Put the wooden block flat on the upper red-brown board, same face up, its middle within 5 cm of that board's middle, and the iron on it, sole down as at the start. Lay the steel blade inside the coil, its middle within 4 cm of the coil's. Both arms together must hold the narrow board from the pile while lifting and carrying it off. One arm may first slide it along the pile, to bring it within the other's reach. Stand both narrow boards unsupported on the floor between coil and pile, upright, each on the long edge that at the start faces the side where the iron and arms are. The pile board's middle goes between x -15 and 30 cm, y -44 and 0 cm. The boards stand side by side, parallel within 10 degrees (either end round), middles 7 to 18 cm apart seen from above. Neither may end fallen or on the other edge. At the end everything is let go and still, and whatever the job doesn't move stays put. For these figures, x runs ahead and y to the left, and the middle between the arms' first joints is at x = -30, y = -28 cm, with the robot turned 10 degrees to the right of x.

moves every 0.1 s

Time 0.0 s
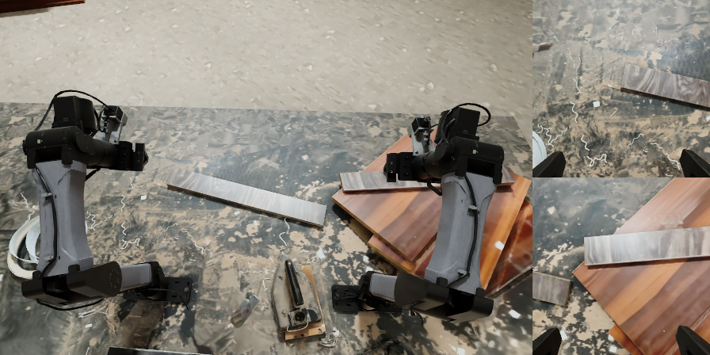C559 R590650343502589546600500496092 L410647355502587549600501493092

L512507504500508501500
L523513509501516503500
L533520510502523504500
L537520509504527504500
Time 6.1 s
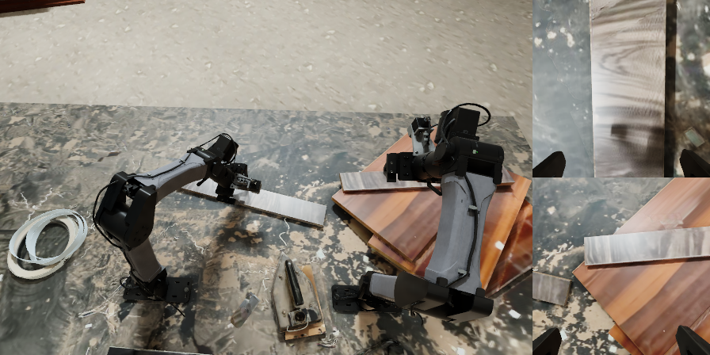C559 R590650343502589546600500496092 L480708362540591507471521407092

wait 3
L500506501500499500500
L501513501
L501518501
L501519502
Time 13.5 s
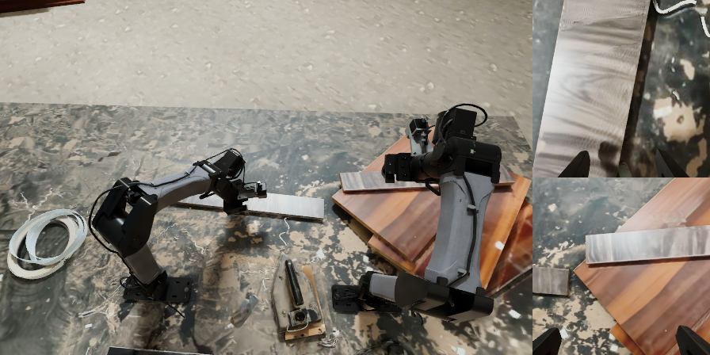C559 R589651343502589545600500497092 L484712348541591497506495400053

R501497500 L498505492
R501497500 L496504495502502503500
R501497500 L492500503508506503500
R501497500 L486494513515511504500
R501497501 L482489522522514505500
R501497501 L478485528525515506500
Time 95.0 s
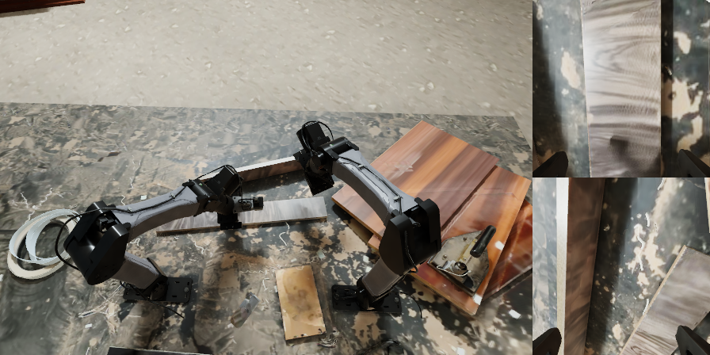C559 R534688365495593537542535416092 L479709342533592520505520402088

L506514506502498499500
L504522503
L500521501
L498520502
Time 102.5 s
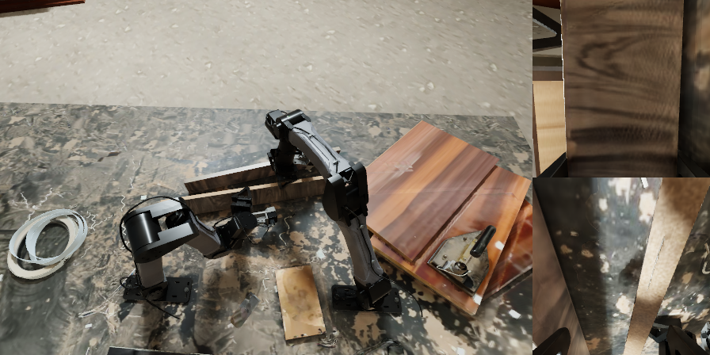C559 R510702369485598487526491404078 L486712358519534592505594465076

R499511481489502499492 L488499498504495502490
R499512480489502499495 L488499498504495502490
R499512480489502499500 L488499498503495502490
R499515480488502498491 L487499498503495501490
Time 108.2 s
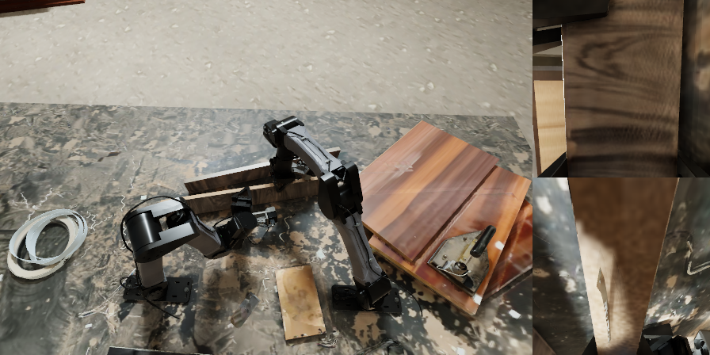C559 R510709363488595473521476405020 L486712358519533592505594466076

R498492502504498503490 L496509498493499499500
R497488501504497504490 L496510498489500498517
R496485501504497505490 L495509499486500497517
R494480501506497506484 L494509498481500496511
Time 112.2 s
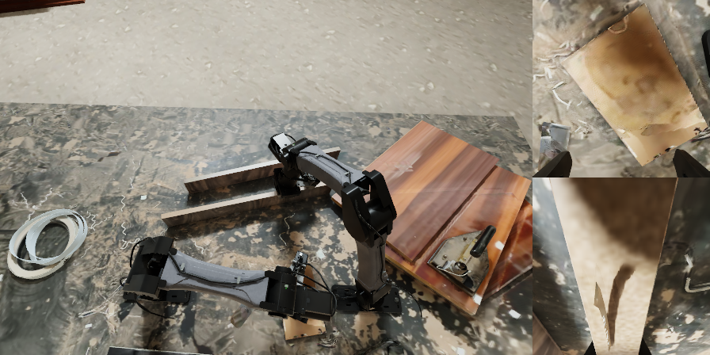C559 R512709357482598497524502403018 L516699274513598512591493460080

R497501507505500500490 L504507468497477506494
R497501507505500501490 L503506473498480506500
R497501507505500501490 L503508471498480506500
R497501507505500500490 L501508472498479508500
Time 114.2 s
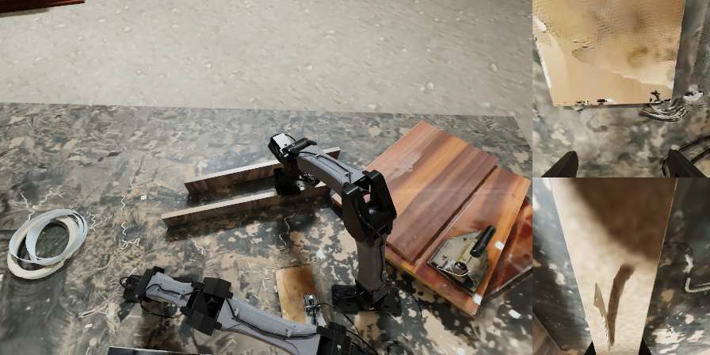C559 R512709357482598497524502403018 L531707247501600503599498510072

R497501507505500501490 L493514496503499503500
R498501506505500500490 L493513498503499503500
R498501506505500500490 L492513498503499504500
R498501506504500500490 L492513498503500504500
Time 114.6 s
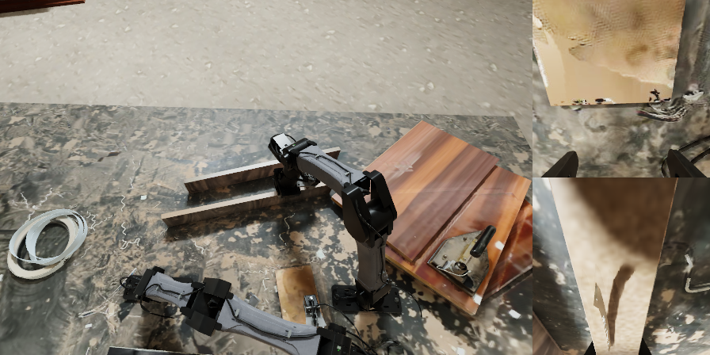C559 R512709357481598498524502403018 L531708247502600502599498511072

R498502506504500500490 L492512498503500504500
R498501506504500500490 L492512498503500504500
R498501506504500500490 L492512498503500504500
R498501506504500500490 L492512498503500504500
R498501506504500500490 L492512498503500504500
R498501506504500500490 L492511498503499503500
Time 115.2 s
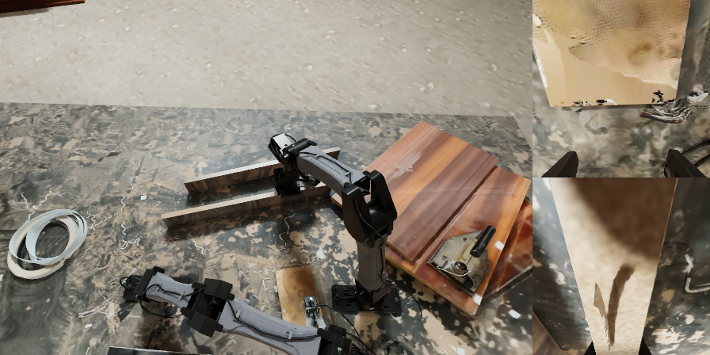C559 R512709357481598498524502403018 L530709246500600503599500510072

R498501506504500500490 L493508500503499503500
R498501506504500500490 L497503501
R498501506504500500490 L500500502
R498501506504500500490 L500499503
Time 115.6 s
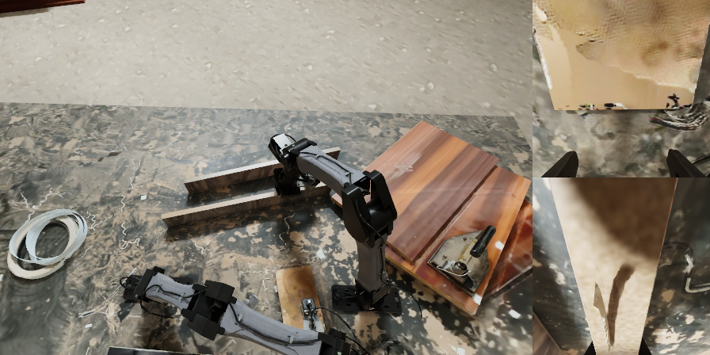C559 R512709357481598498524502403018 L529712245498600504599502511072

R498502506504500500490 L501497503
R498501506504500500490 L501497503
R498501506504500500490 L501497503
R498501506504500500490 L501496503
R498501506504500500490 L501496503
R498501506504500500490 L501497503
R498501506504500500490 L501496503
R500501501501500500490 L505506499
R501501496499500500490 L508515496501501499500
R501501497499500500509 L507521497
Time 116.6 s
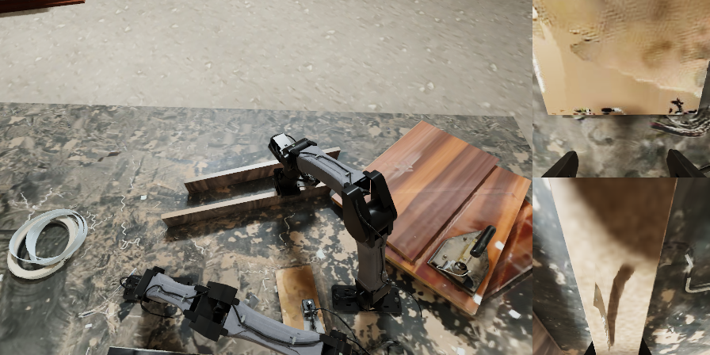C559 R512709357481598498524502403018 L529715245496600504599503511072

R500501499 L506522500
R500501499499500500514 L501515509502501498500
L499509517503500498500
L500499528503498497500
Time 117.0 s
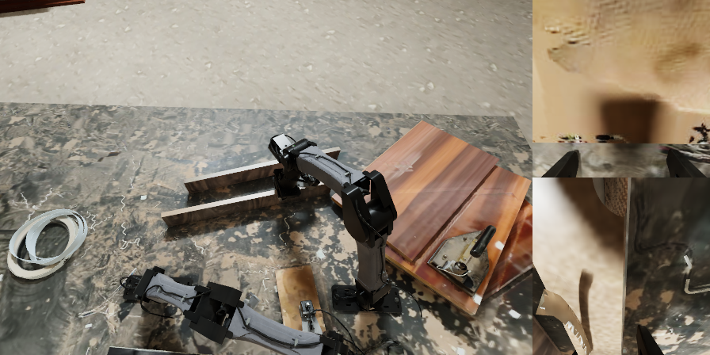C559 R512710356482598498524502403031 L528721245496600504599503510071

R499499500500500500492 L498499538504497498500
L496498540504496499500
L494497538505496500500
R500499500500500500524 L495491526504497500500
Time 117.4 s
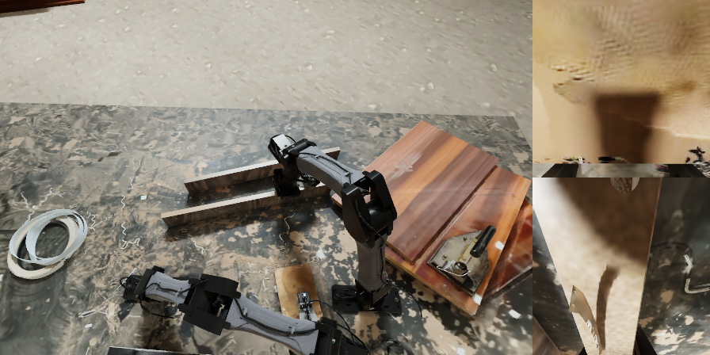C559 R512710356482598498524502403024 L528721250498600503599501513071

R500499500500500500524 L495484515504498500500
R501498499500500500531 L499477510504500500500
R502497498500500500518 L502471507505502499500
R504489495500500500519 L501471509509508498500
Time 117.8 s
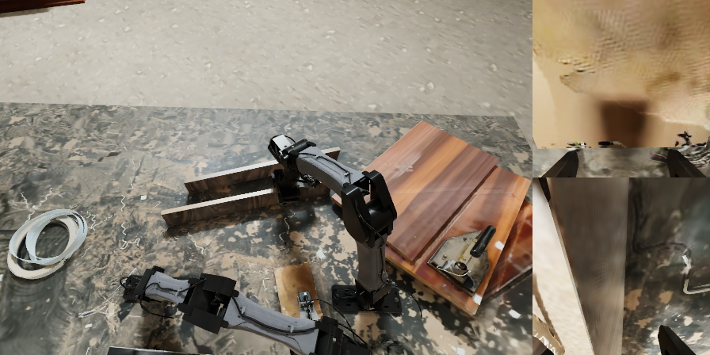C559 R512710356482598497524502403066 L529717251500600504599500512071

R505479494500500501510 L498479511513515498500
R506468492500500501511 L489488514517520499505
R508457490500500501506 L486488513519523498505
R505444492 L484486513520524497507
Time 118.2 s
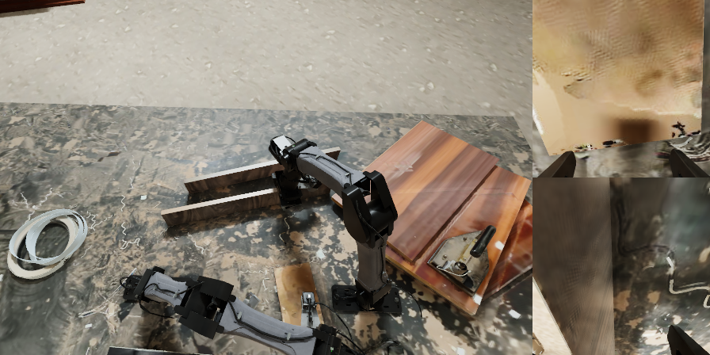C559 R513708354484599494524498403079 L526717252501599516600499496077

R502433495503500503500 L487482513520525494505
R500437483502495504500 L491481514519525493507
R501446468500490504500 L494481514519525492505
R504462453498484504500 L498480513517523491506
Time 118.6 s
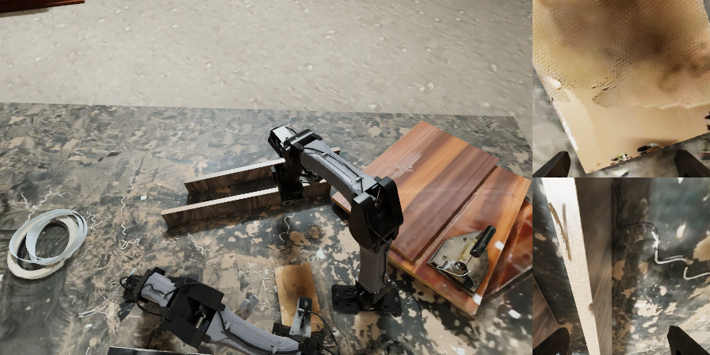C559 R512696352483598496527501404079 L520718254505596529597503475084

R506472448497481506500 L503474510515522489500
R508481448496481506500 L507469508512519488500
R512489451496481506505 L507469507511518487505
R514494454497480507505 L504472507512518488505
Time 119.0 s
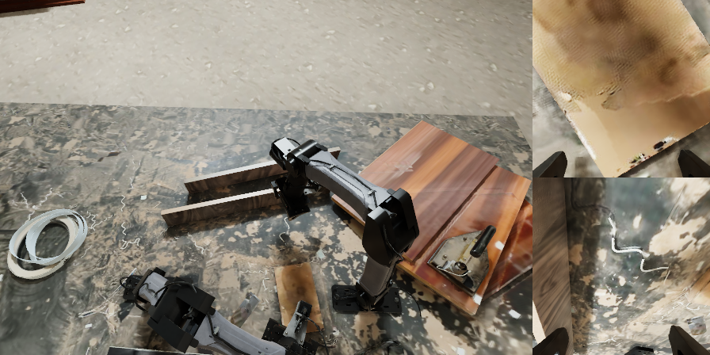C559 R515694335482598487544496410082 L516718256514591539589505455091

R516498455497479508500 L501474507512518489500
R514498459499479510500 L504474505509513489500
R512499463500479511500 L507474504505508490500
R512500463500480512500 L509475504503504490500
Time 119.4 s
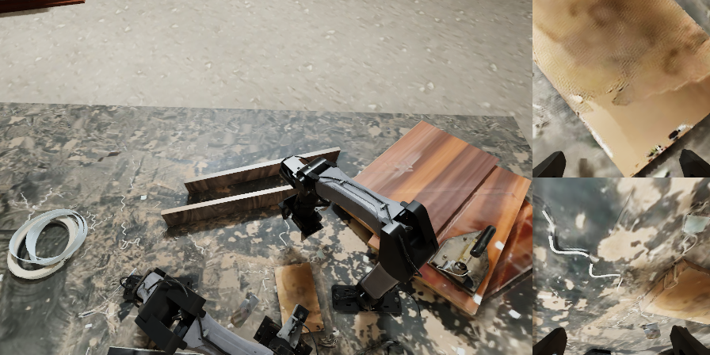C559 R522698322483596479558492419083 L514717256520588543584507446092

R506496475501484511500 L509476504502503491500
R506497475501484511508 L507477504502502491500
R507500473501483511508 L508476503502502492500
R511504467500482510500 L508475503502502492500
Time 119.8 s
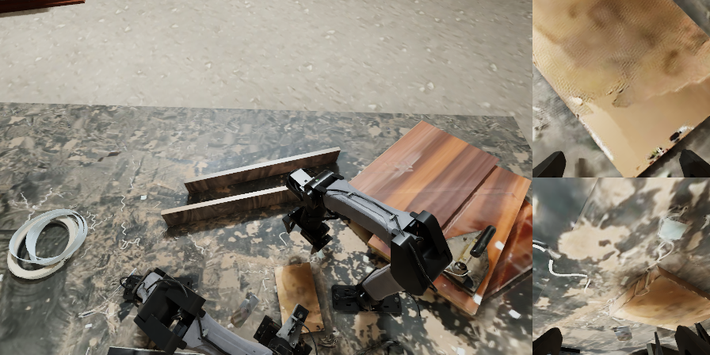C559 R527702311483595473571492430091 L514718256521588543583507445092

R507499475501485510500 L508475502502502492500
R503500482502487510500 L508475502502502492500
R501502486502489510500 L508475502502502492500
R501504485501490509500 L508475503501502492500
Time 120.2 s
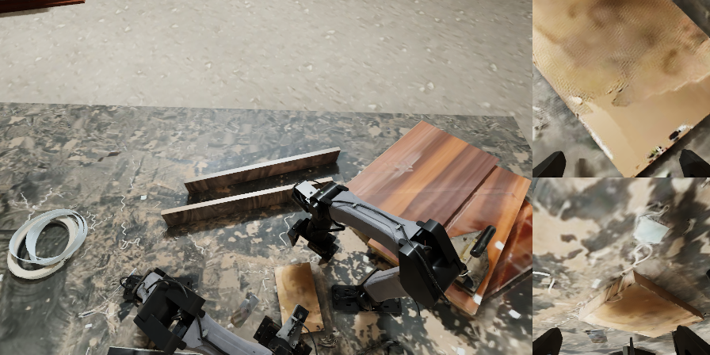C559 R531706304484594469578493438091 L514717256522587543583506445092

R500502488501492508500 L508475503501502492500
R497501493502494508500 L507478502501501493500
R495500497502496508500 L506484503501501494500
R494500499502497508500 L505486503501501495500
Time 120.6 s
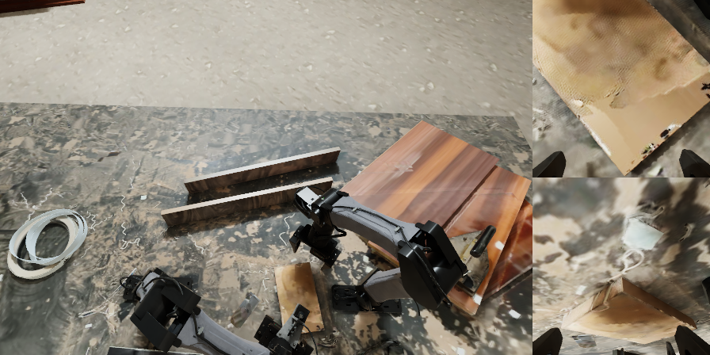C559 R532709302484593468581494441091 L515715256525587543583504444092

R494500500503497507500 L504486502501501495500
R495500499502498507500 L504486503501501496500
R495501499502498506500 L504486503501501496500
R495499500502498506500 L504486503501501496500
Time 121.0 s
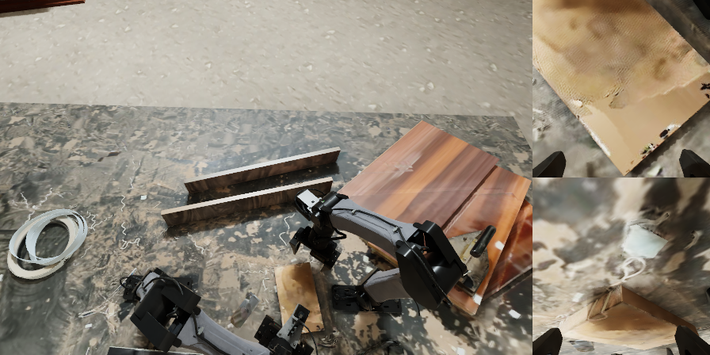C559 R533712301483593468581495442091 L515715256525587543583504444092

R494496501502498506500 L504486503501501496500
R494494501502498506500 L504486503501501496500
R495493500501498506500 L504487502501501496500
R495493499501498505500 L503491502501500497500
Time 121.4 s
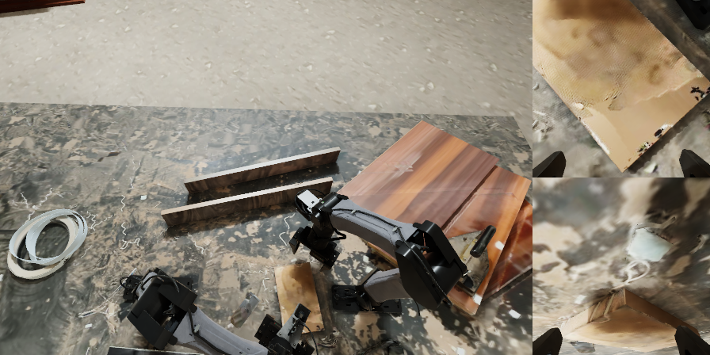C559 R532712301482593469582496442091 L516712257527586543582502444092

R496493499501499505500 L501496502
R496493499501499505500
R496493499501499505500
R495493499501499505500
R495493499501499505500
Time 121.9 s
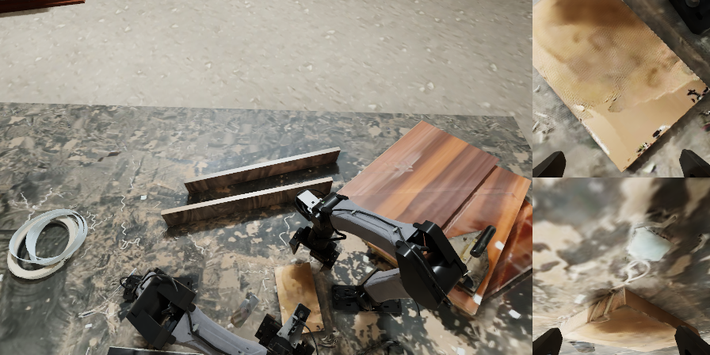C559 R532712301482593469582497442091 L516711257528585544582502443092

R496493499501499505500
R497494499501499504500
R497494500501499504500
R497494500501499504500
R497494500501499504500
R497494500501499504500
R496494500501499504500
R497494500501499504500
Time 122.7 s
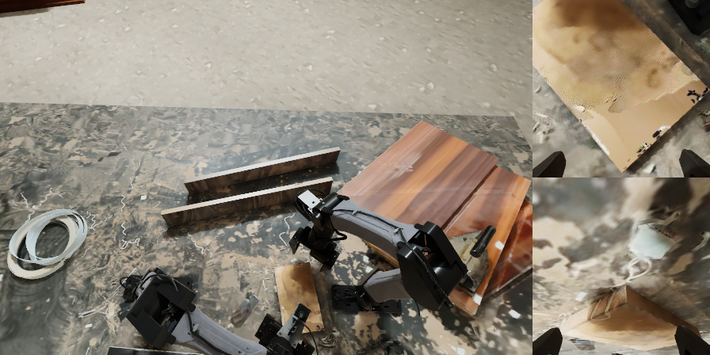C559 R532711301481593469582498443091 L516711257528585544582502443092

R497495500500499503500
R498496500
R498496500
R498496500
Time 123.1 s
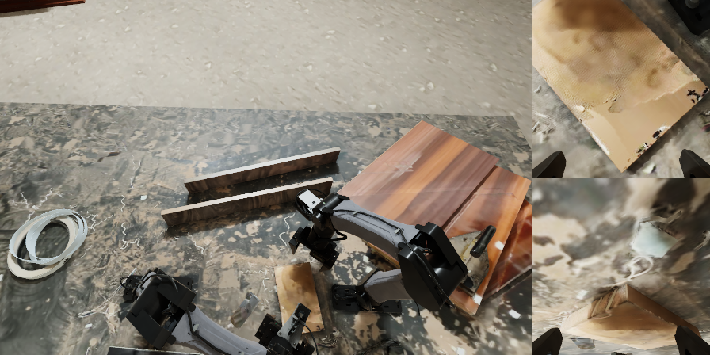C559 R532711301480593469582499443091 L516711257528585544582502443092

R498496500
R498496500
R498496500
R499496501
R499497501
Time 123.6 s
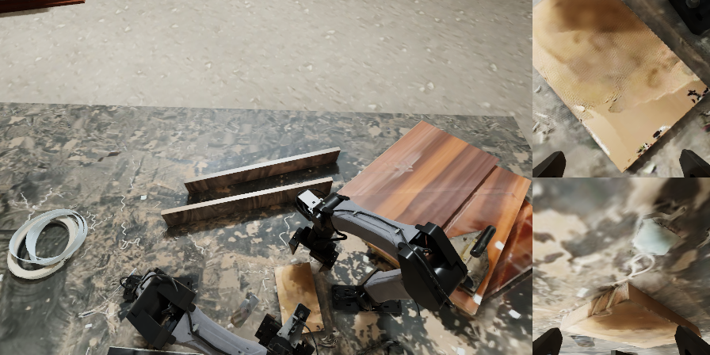C559 R531711301480593469582499443091 L516711257528585544582502443092

R499497501
R499497501
R500497501
R500497501
R500497501
R500497501
R500497501
R500497501
R500498500
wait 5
R501504498500503500500 L499505493500503500500
R503510495500506500500 L498510486500506500500
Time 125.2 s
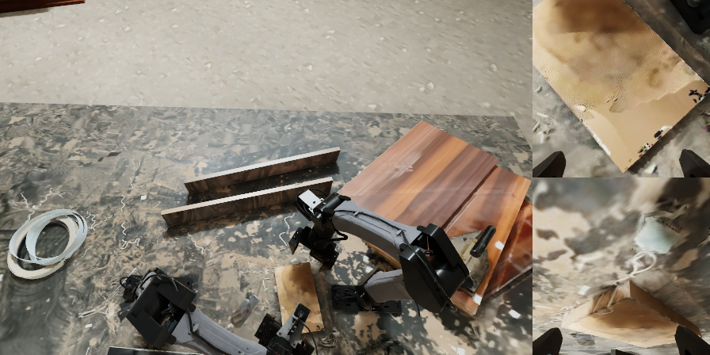C559 R531711301478593470583501444091 L515712257528585544582502443092

R503510495500506500500 L499509486500506499500
R502516495500505499500 L501511490499505499500
R499518497500504500500 L504513495499503499500
R498518499501504500500 L504512498
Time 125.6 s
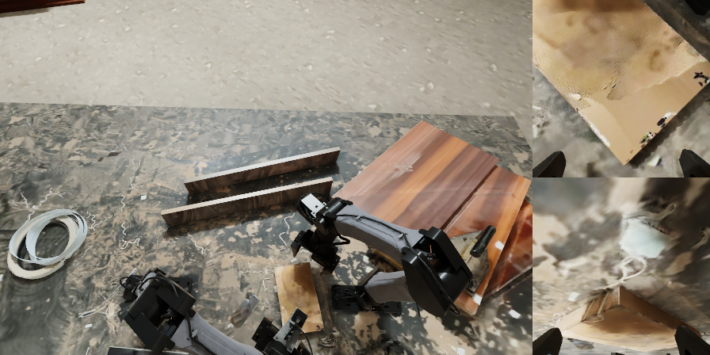C559 R532713299478593470581500441091 L514715255529585543581502441092

R498517497500503500500 L505512499
R497515497 L506513501
R497515496 L505514502
R497513496 L505511501
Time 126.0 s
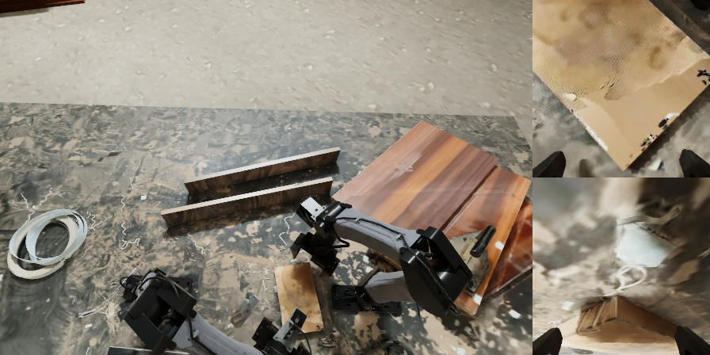C559 R532716298477593470581501441091 L514717255531585542580501440092

R496513496500503500492 L506511503500502500490
R496513494500503499492 L508511505500502500490
R496513493500503499495 L508512507500502501495
R497511495 L507510506
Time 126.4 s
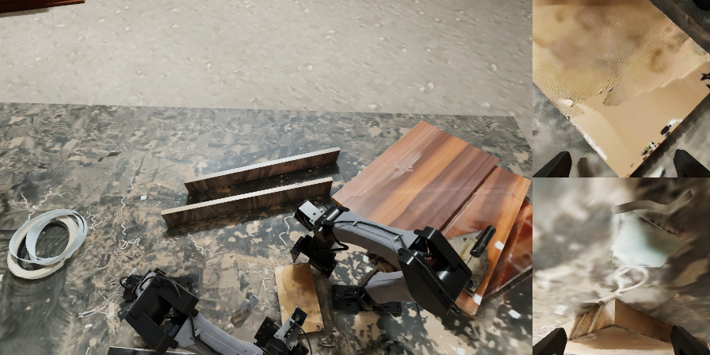C559 R531717297477593470581501441084 L515718256531585542580500440082

R498509498 L506509503
R499508500 L504509501
R499507499 L503508500
R500507499 L503508501
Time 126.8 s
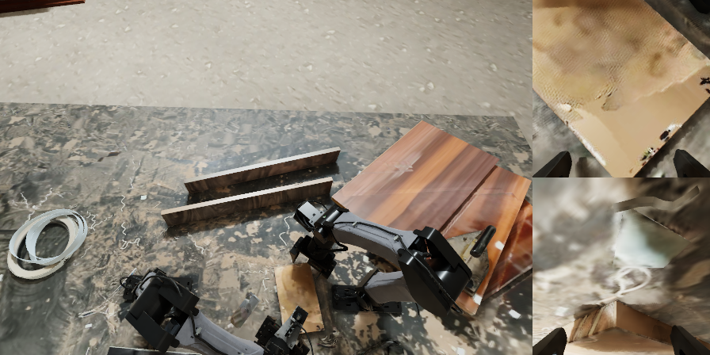C559 R531718296477593471580501440084 L515718256532585542580500439082

R500507499 L503508501
R500507499 L503508501
R500507499 L503508501
R500507499 L503508501
R500507499 L503508501
R500506499 L502508501
R500504499 L501508501
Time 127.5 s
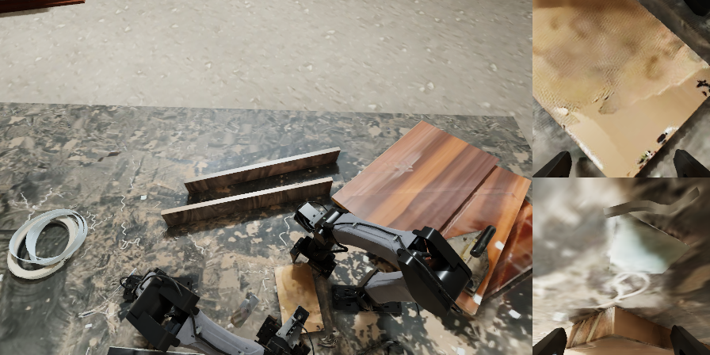C559 R531719296477593471579501439084 L516718256532585541579500439082

R500503499 L500508500
R500502499 L499508499
L499508500
L499508500
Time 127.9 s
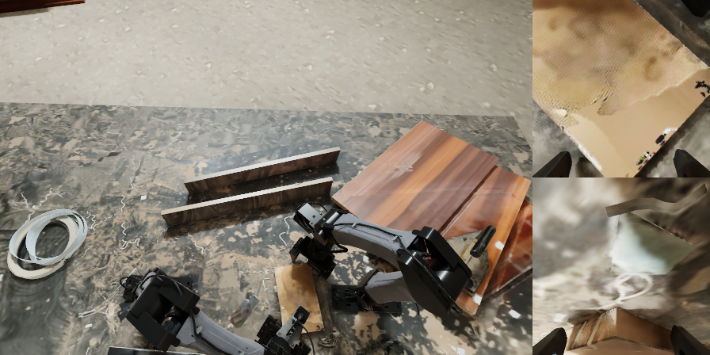C559 R530719296476593472579501439084 L516718256533585541579499439082

R501501499 L499508500
R501501499 L499508500
R501501499 L499508500
R501501499 L499507500
L499504499
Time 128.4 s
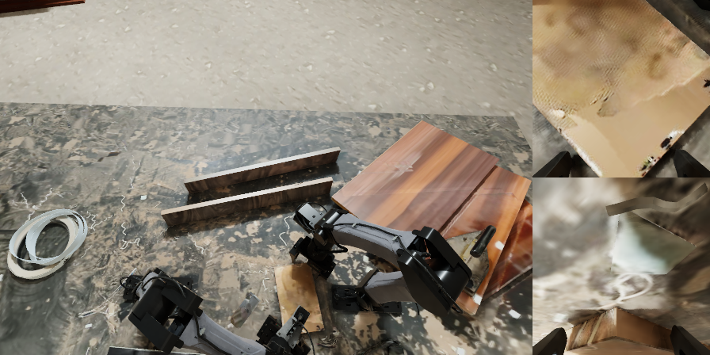C559 R530719296476593472579501439084 L516720257531585542579501439082

hold
hold
hold
hold
R501502499499499500485 L500502499500500500486
